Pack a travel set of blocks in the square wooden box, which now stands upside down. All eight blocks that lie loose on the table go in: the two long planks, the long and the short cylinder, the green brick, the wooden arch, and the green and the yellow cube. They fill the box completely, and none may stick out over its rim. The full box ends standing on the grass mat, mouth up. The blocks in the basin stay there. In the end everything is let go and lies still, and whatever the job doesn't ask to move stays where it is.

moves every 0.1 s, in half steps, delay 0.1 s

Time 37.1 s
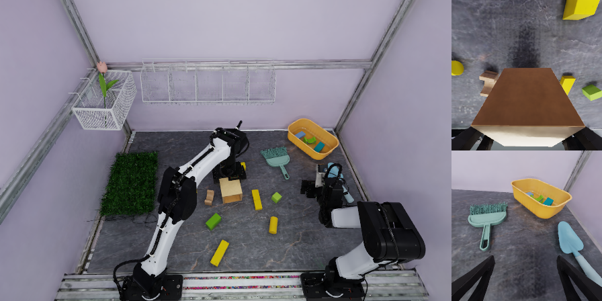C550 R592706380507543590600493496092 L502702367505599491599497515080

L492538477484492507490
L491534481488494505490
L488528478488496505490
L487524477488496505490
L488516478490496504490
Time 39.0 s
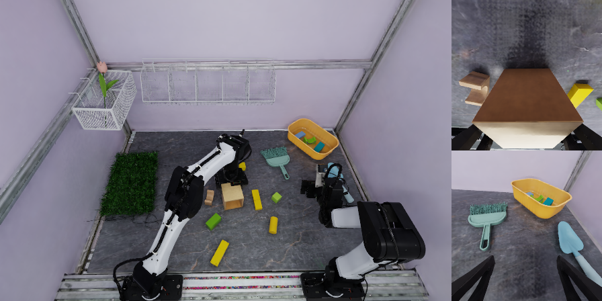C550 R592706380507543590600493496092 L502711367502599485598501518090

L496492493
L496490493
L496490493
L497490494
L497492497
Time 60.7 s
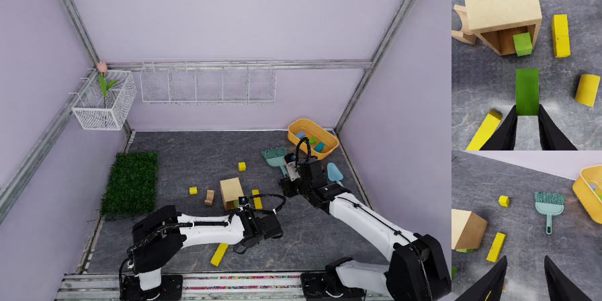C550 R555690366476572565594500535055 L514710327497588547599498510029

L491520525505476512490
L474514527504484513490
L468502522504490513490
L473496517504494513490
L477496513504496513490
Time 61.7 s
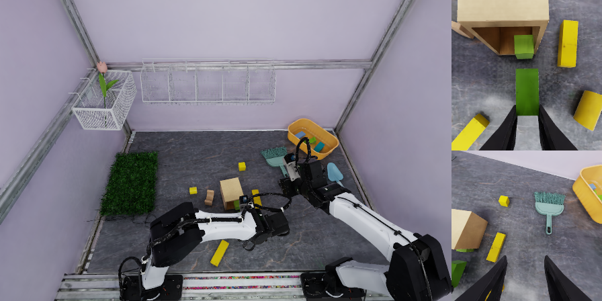C550 R555690366476572565594500535055 L514713331490588547598500521029

L491500503
hold
hold
hold
hold
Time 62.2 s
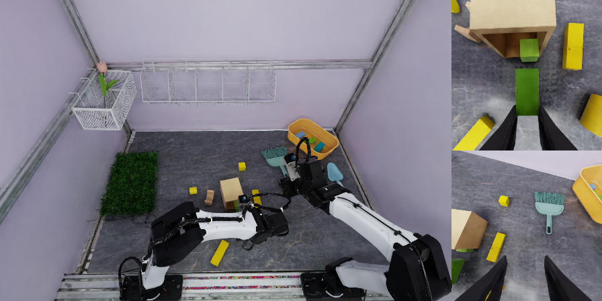C550 R555690366476572565594500535055 L513713331487587548598503521029

hold
L501506513
L502510528
L500512535
L499510534
L505506523
L508502514500504497490
L507504507
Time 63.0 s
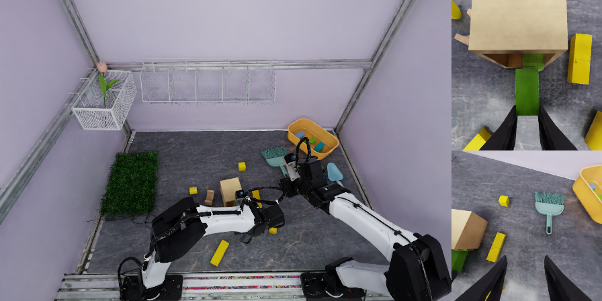C550 R555690366476572565594500535055 L511714337485587547597504524029

L505504506
L507504504
L507504504
L507502502
L507504502
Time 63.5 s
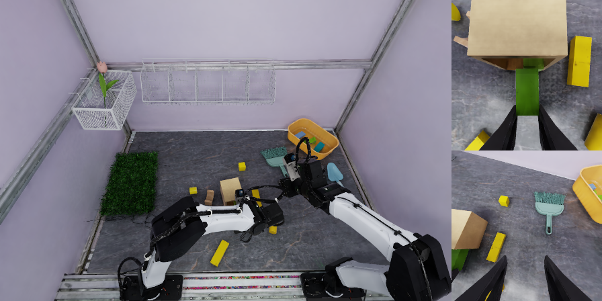C550 R555690366476572565594500535055 L511715338485587547597504524029

L507502502
L508502500
L506502500
L504502499
L504502499
hold
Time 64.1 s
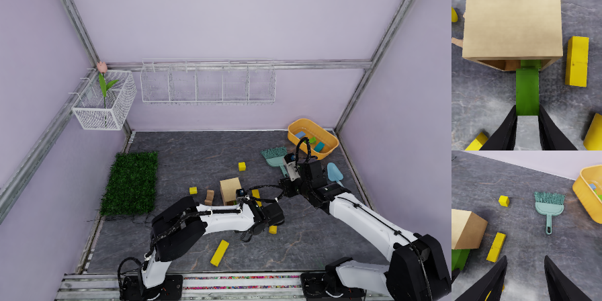C550 R555690366476572565594500535055 L512715338486587548597503523029

hold
hold
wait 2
L500502506
L500500511500502500490
L499500525
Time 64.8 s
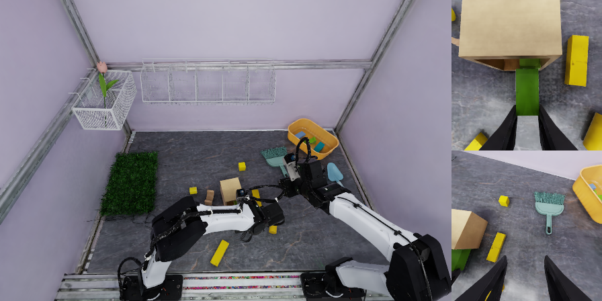C550 R555690366476572565594500535055 L511715339486587547597503522029

L500500533
L501500540
L503500541
L504498540
L506498538
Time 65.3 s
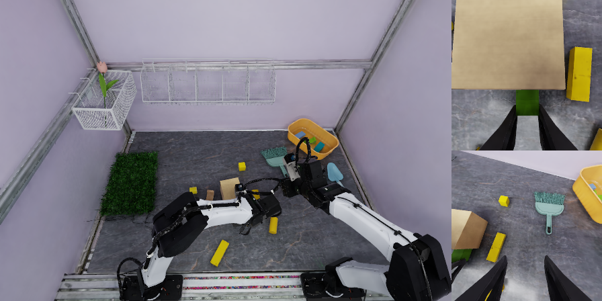C550 R555690366476572565594500535055 L510716346486587547597504523029

L503500533
L502504528
L502502517
L504500510
L504498504
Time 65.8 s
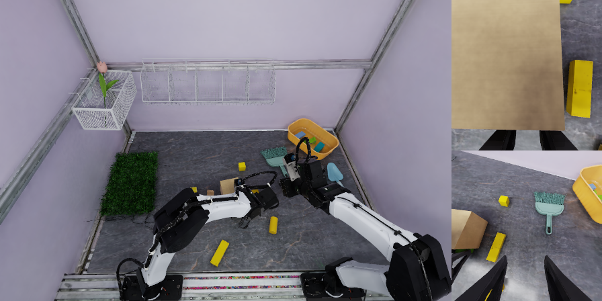C550 R555690366476572565594500535055 L510716350486587547597504522029

L506498503
L506498503
L506498503
L506498503
L503500503
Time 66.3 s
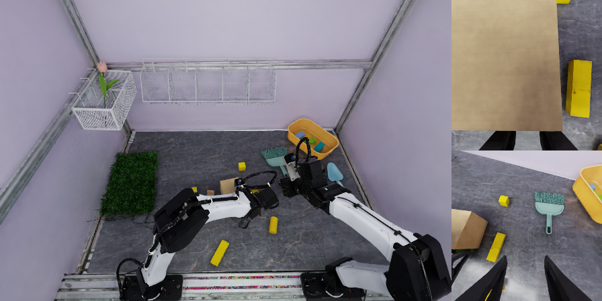C550 R555690366476572565594500535055 L510716350487587547598503522029

hold
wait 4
L500498500501498499517
L500500500501496499517
L503492486500496497513
L505486473502496496500
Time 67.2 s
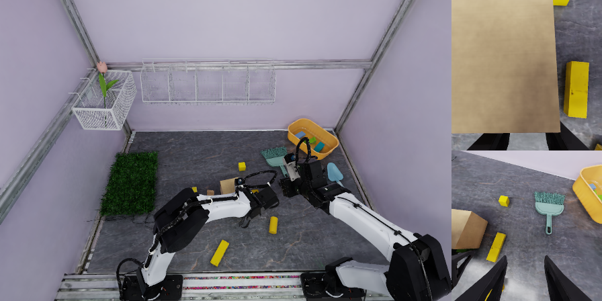C550 R555690366476572565594500535055 L511716351487587548598502522044

L507486463
L507484455500500497500
L501484463501500499464
L494484476500500500464
L480496494498496504480
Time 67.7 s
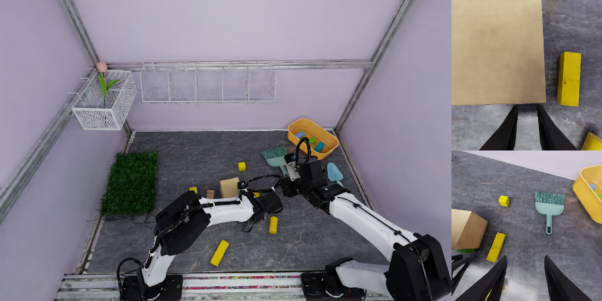C550 R555690366476572565594500535055 L514716347490587548598499522008

L472510502498496507500
L473508500497496506500
L476508498497498506500
L479508495497498506500
L481508491497500506500
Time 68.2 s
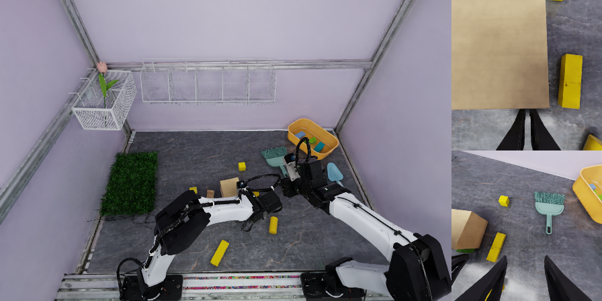C550 R555690366476572565594500535055 L513716348489587548597499523008

L482508489497500506500
L482508489497500506500
L486504491
L490500495
L494496497
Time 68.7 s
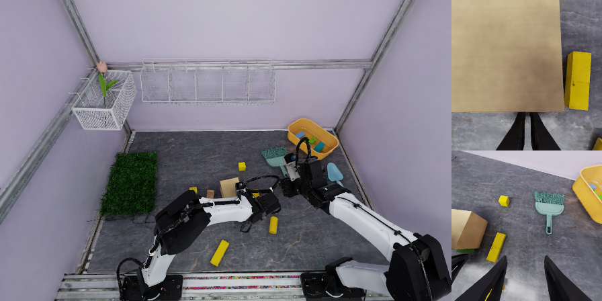C550 R555690366476572565594500535055 L512718347487587547597502523008

L494496497
L497494497
L499494499
L500494500
L501494501
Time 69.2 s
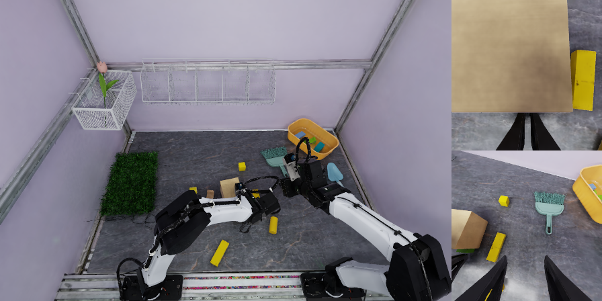C550 R555690366476572565594500535055 L511718347487587547597502523008

L501494501
L501494501
L501496501
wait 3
L498500507
L500500514
L499498520
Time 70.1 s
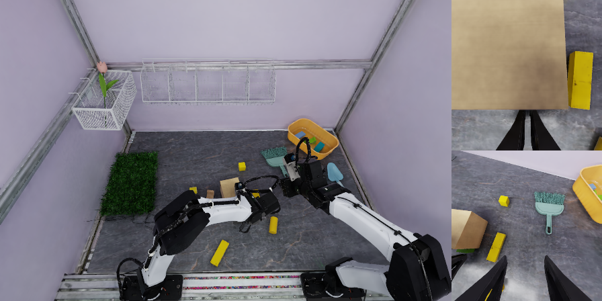C550 R555690366476572565594500535055 L511717347487587547597502523008

L501498524
L505498520
L508498517
L512500513
L512500510
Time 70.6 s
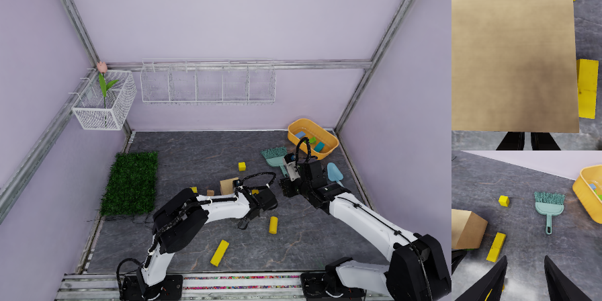C550 R555690366476572565594500535055 L509717350486587547597503524008

L514500509
L514500509
L514500509
L514500509
L512502508
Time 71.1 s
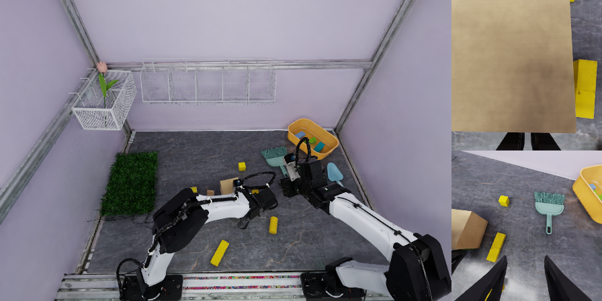C550 R555690366476572565594500535055 L510717350487587547597502523008

L507506504
L504510502
L501510501
L501510501
L500506500
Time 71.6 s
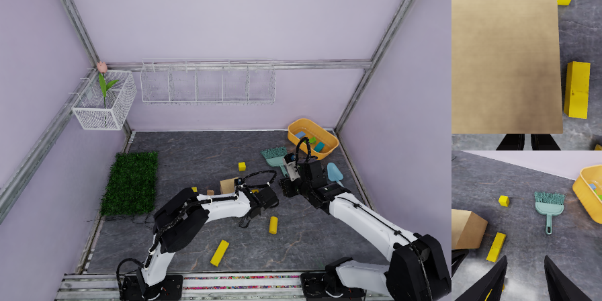C550 R555690366476572565594500535055 L511717351487587547597502523008

hold
hold
hold
L494474481496504504540
L487448463490508510540
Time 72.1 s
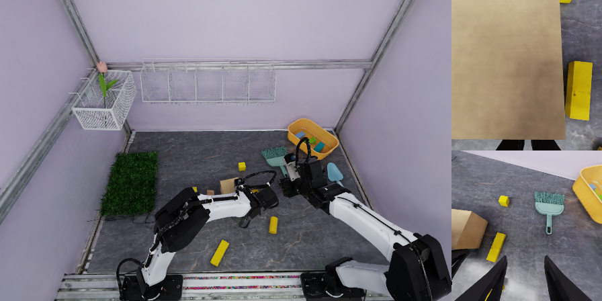C550 R555690366476572565594500535055 L511717351487587547597502523024

L489412456478524512530
L492378456471538510508
L505350485465554503500
L507342513460562501500
L506362536462572497500
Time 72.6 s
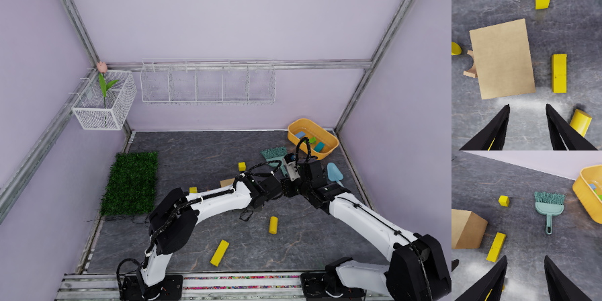C550 R555690366476572565594500535055 L515696351496593537600504502054

L500390541463582496500
L500446541466594496500
L506478544471604492500
L505494558484608482500
L507494572495610472500
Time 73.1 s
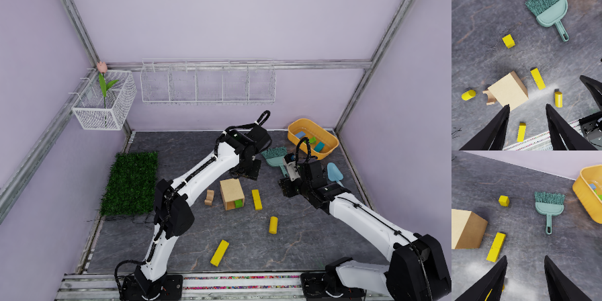C550 R555690366476572565594500535055 L516678370520596522589492456054

L506494585515608464500
L508494597531606457500
L496516586543600458500
L491526587550594456500
L485562572545582461500
